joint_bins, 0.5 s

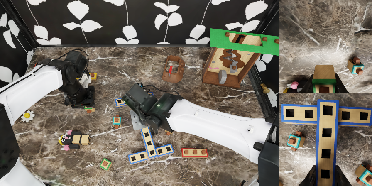R joints 52 103 73 -38 11 35, 277 2 94, 37 19 -91, 27 -96 -9, 31. L joints -12 103 76 -58 7 -14, 333 208 86, 6 -14 -99, 2 -99 14, 31. Camera 1 5 712, 53 1 -85, 0 -100 -1

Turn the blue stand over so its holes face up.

129 132 121 139 129 127 0 126 139 126 136 118 127 0
